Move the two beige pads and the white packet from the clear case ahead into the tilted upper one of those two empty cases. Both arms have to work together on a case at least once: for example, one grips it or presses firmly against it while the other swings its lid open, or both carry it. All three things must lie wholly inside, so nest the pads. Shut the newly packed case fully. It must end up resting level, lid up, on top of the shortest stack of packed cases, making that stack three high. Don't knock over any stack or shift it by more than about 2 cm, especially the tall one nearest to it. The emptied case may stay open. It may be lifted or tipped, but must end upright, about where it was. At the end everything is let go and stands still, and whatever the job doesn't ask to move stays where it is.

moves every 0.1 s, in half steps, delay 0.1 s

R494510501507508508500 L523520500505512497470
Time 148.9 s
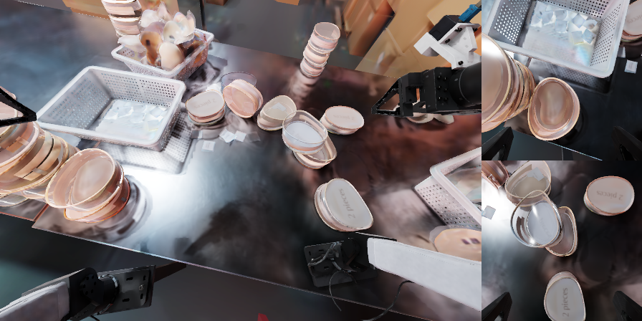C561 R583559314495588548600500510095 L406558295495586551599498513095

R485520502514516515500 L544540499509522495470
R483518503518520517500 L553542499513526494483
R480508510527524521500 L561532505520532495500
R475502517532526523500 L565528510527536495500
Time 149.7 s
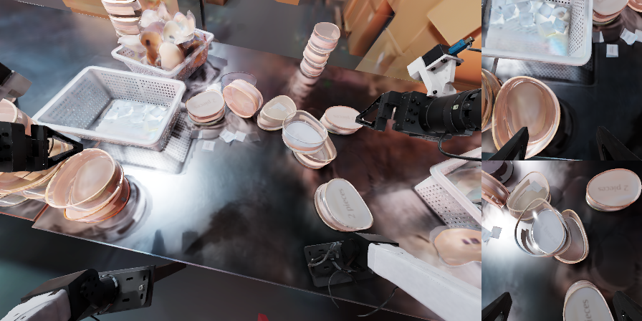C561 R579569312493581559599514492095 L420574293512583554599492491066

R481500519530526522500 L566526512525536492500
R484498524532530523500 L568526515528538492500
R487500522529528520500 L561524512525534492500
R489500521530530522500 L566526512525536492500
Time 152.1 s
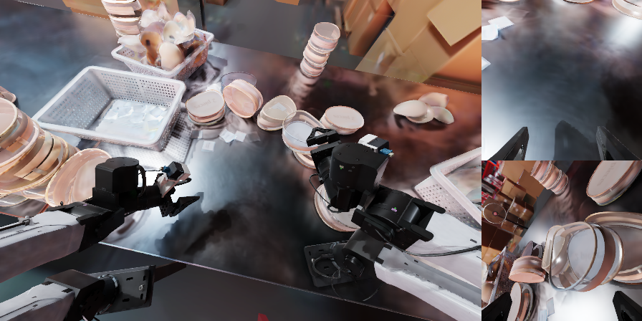C561 R561593317517532593554576464095 L471623291575554538549493413066

R494508506542548538500 L514476503514508492500
R496504505545548540500 L511484498509508495500
R496502505547548544500 L510488494507508496500
R504510507543542540500 L509492495505506497500
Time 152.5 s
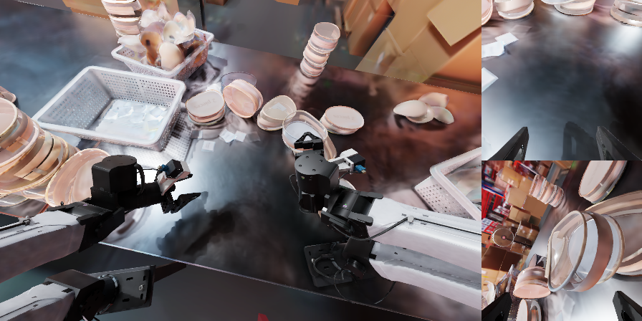C561 R556602318531522592537587467095 L472620292577550540547497412066

R510516508537534534500 L507494496503504498500
R512516509531528528500 L503496498
R510506505524520521500
R510502505519514516500
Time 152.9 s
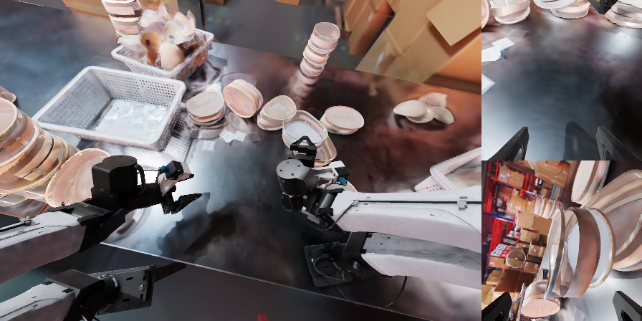C561 R556607319539516590525593472095 L473619291578549539545498411066

R510502505515510510500
R511510503510508505500
R512510504505508501500
R512506504505508501500
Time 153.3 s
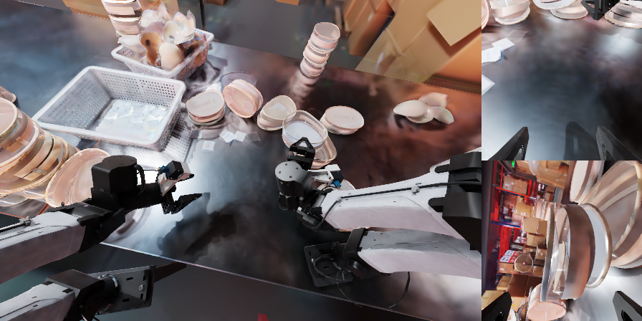C561 R556609320541514590519596477095 L473619291578548539545498411066

R512508504504506500500
R512512504502506496500
R511510503501504497500
R508502502
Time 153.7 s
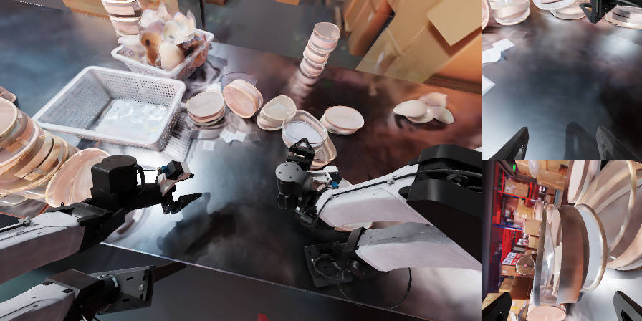C561 R557611321542513590517596478095 L473619291578548539545498411066

R507498500
R506500499
R506502499
R506502499499502494500
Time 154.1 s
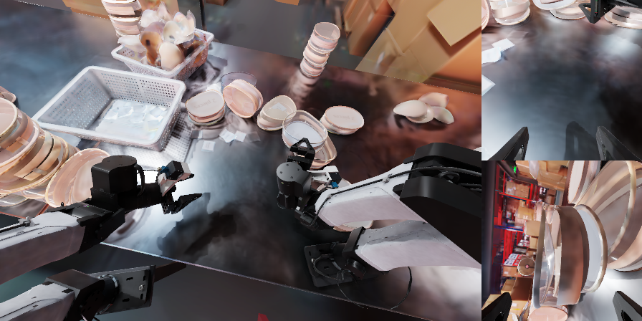C561 R557611321542512590516597479095 L473619291578548539545498411066

R504502500
R504502500
hold
hold
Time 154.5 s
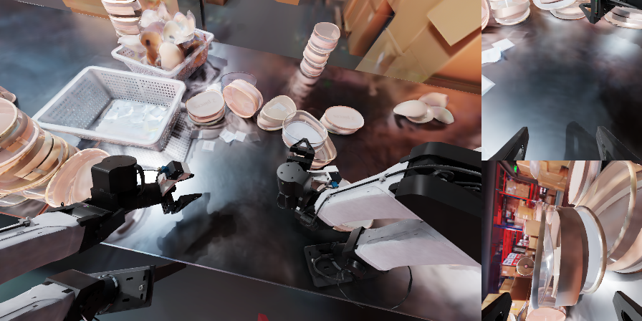C561 R557611322542512590518596479095 L473619291578548539545498411066

hold
hold
R497506502500506500500
R491510505503512501500
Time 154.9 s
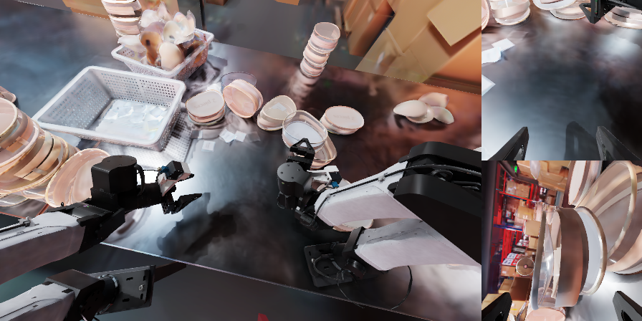C561 R558611321543512590519596479095 L473619291578548539545498411066

R491512512503514501500
R491510517504512502500
R498506515505508504500
R502504515505504504500
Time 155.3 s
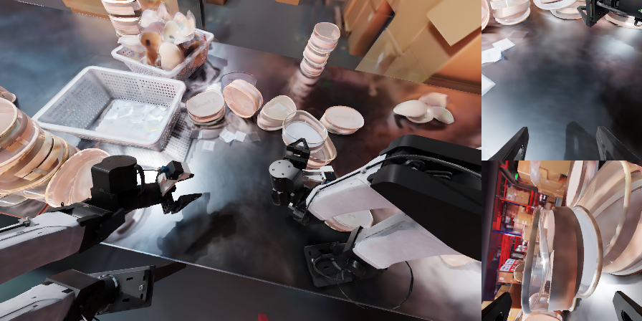C561 R557614323548511587519596478095 L473619292578548539545499411066

R506500517505504504500
R503496521503502505500
R500496523503498505500
R498498527503496505500
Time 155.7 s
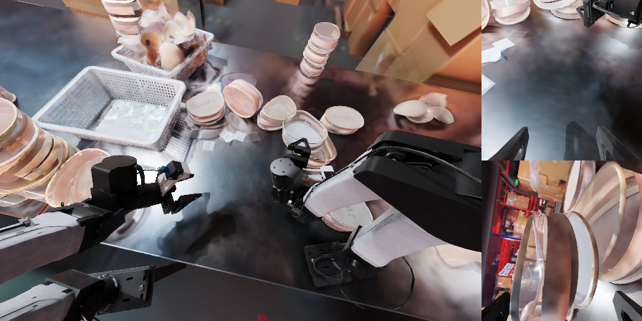C561 R560615325551510585518596477095 L473619291578548539545498411066

R496500528502494503500
R494498529502494503500
R491494528503492505500
R489494528503492505500
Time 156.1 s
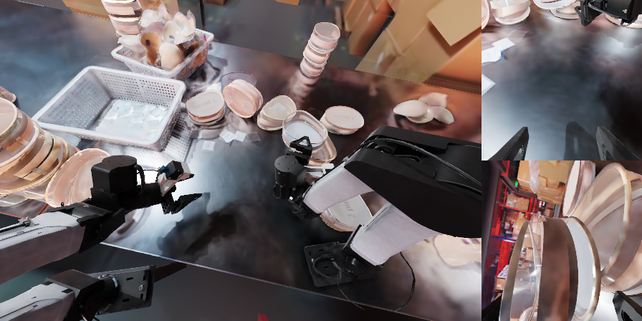C561 R562616327552510585518596477095 L473619291578548539545498411066

R490496527503492505500
R491498528503492505500
R490496522502492503500
R487496517502492503500
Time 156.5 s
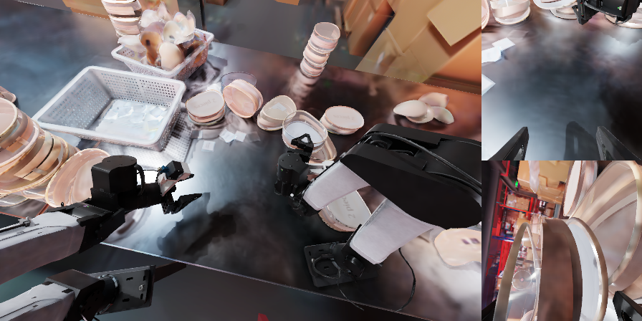C561 R563616330552510585518596478095 L473619291578548539545498411066

R485496514502494503500
R486496511502494503500
R486498511500494504500
R487498510500494504500
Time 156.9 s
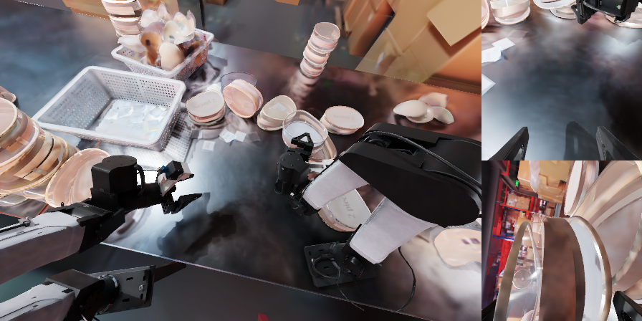C561 R563616330551510585518596478095 L473619291578548539545498411066

R489498509
R492498507
R497498502
hold
